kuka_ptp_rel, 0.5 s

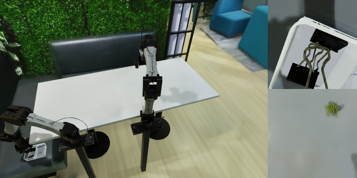R joints -14 76 97 -85 -6 -10, 267 -278 301, 45 -1 -89, -3 -100 -1, 92. L joints 68 158 94 -26 2 43, 164 623 -218, 3 -1 -100, 42 -91 2, 39. Camera -618 23 963, 71 -19 -68, -25 -97 0

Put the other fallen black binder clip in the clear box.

L: PTP_REL {A1 2.30, A2 3.75, A3 1.18, A4 0.04, A5 1.39, A6 14.04}
L: GRIP(0.0)
